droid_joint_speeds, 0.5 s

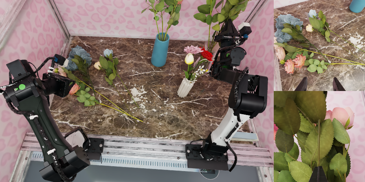R joints -8 112 64 78 -8 16, 530 -353 343, 87 2 49, 12 -98 -18, 2. L joints 36 55 71 -78 36 47, 208 333 281, 66 -24 -72, -34 -94 0, 40. Camera -122 28 871, 46 3 -89, 6 -100 0

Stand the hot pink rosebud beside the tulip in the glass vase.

[-0.01, 0.09, -0.05, 0.12, 0.01, 0.02, 1.00, 0.00, 0.00, 0.00, 0.00, 0.00, 0.00, 0.56]
